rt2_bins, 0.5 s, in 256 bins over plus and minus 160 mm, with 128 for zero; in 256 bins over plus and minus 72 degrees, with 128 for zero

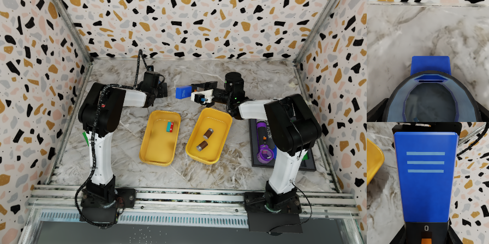R 417 -12 147, 41 88 -25, 63 -7 77, 44. L 525 184 30, 77 5 -64, 7 -100 0, 93. Camera -136 0 842, 50 3 -87, 3 -100 -2

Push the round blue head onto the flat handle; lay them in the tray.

0 128 128 128 128 128 128 174 128 128 128 128 128 128 2
